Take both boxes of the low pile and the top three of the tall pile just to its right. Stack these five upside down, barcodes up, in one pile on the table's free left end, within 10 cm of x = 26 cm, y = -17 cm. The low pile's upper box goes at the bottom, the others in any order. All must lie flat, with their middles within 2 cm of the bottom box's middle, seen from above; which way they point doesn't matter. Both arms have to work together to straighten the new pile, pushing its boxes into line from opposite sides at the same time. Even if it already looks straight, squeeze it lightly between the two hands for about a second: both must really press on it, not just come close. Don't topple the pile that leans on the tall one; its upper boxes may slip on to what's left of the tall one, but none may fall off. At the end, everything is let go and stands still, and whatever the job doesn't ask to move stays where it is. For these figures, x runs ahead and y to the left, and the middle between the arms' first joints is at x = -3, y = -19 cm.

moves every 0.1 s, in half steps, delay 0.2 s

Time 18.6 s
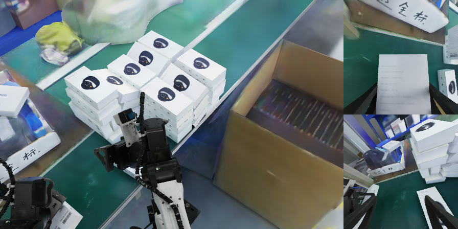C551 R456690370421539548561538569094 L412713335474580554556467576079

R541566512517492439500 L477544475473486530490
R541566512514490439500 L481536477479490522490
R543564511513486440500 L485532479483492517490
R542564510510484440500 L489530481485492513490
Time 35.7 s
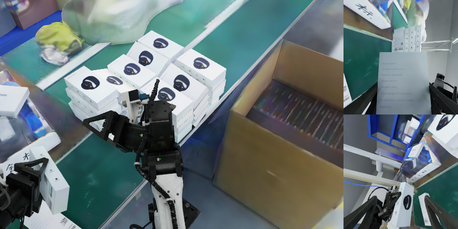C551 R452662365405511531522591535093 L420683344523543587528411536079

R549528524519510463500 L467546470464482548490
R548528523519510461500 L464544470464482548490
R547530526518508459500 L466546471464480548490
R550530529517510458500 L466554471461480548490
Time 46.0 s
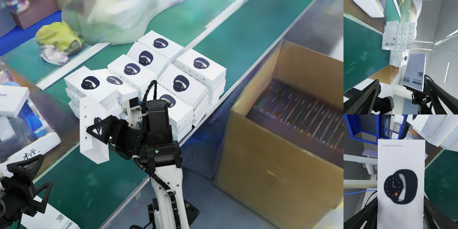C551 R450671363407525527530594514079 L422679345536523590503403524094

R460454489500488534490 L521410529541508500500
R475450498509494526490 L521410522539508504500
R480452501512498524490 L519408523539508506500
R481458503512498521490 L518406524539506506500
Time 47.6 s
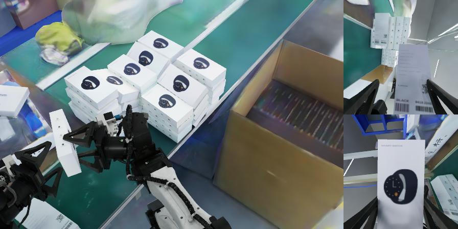C551 R435671356400505503504600492079 L426677354540513590495401516094

R501478504515504508490 L504442507526500507500
R501482502512502505490 L503460503519500505500
R502486499508502504490 L500472500514500504500
R502490499 L498482501508500504500
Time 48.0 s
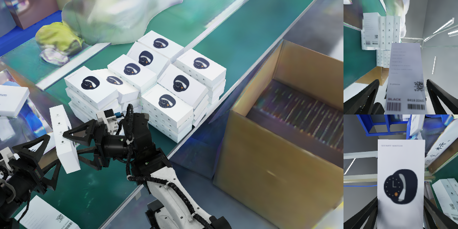C551 R435669357400502506501600496079 L427670355541506591498400507094

R502494499 L497490500
L499496498
hold
hold
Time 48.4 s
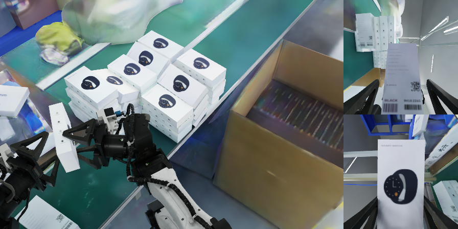C551 R435668357400500507500600499079 L427667356541502591499400503094

hold
hold
hold
hold
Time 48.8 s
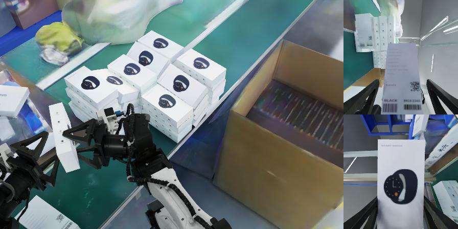C551 R435668357400500507500600499079 L427667356541502591499400502094

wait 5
R494500489500494500490
R489500478500488500490
R484500469500484500490
R485500466500484500490
R486500470500486500490
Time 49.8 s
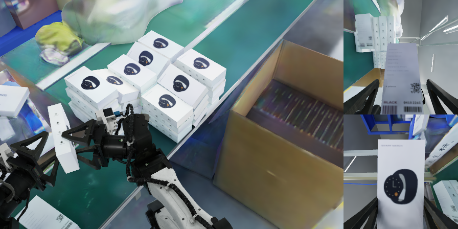C551 R434668355400500505500600499079 L427667356541502591500400502094

R491500479500490500490
R493500482500492500490
R493500482500492500490
R492500478500490500490
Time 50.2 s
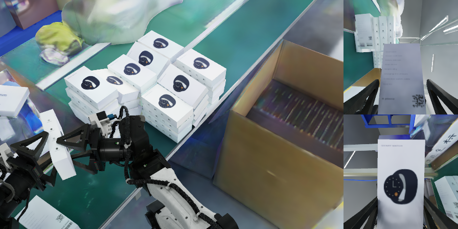C551 R433668351400500498500600499079 L427667356541502591500400502094

R492500478500490500490
R492500481500492500490
R494500487500494500490
R496500493
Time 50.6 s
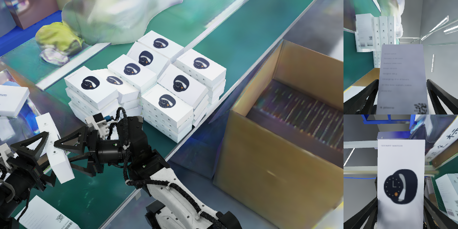C551 R431668349400500494500600499079 L427667356541502591499400502094

hold
hold
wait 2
L500500500500500500476
L500500500500500500476
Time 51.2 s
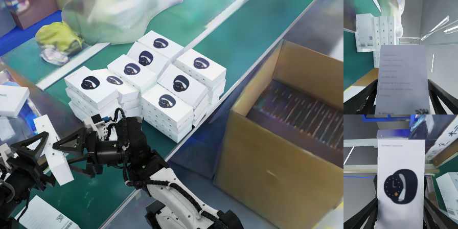C551 R431668348400500493500600499079 L427667356541502591499400503094

L500500500500500500488
L500498500500500500492
L500498500500500500492
L500498500500500500492
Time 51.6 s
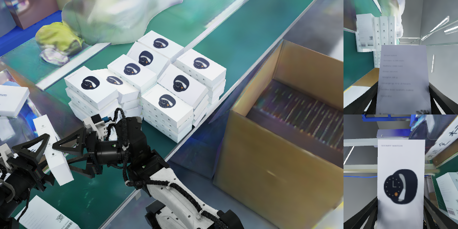C551 R431668348400500493500600500079 L427668356541502591499400503079

R500498497500498500515
R500498497500498500515
R502498499500500500512
R500500500 L500490500
L500488500506500501490
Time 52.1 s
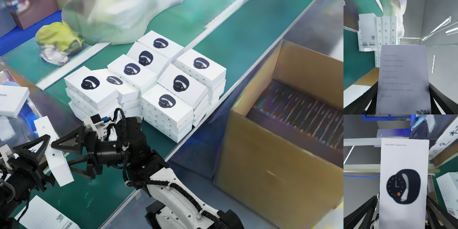C551 R431668347400500492500600500093 L427669356541504591499400505079

L500488500506500501490
R509502511499504498500 L495488491
R518500519499508498500 L492488481
R532500536503516497500 L488492466501498507490
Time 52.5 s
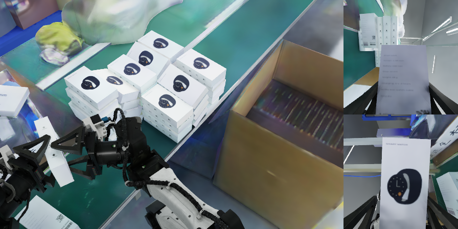C551 R431668347400500492500600500093 L427669356541505591499400506079

R544500550507522496500 L480496457495496512490
R550502557515524490500 L480510457485494523490
R552510556517524486500 L484526459476492528490
R549514553523522481500 L486548465466490534490
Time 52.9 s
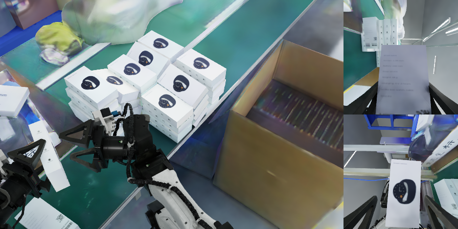C551 R436666355400499504499600505093 L424668351538506592502400506079

R545520548526522478500 L484562472460486536490
R543522545528520474500 L482566476458484540490
R543524545530520473500 L479554478459482542490
R545530548527520470500 L485538479462486545490
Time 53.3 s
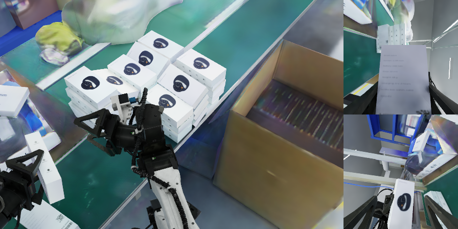C551 R444664365402504522508597521093 L422673345531524592516403520079

R548536549524520467500 L488530476465486545490
R552538547523520465500 L485530476465486545490
R554538546523520465500 L485534473465486545490
R558542545523520462500 L481534474462484545490
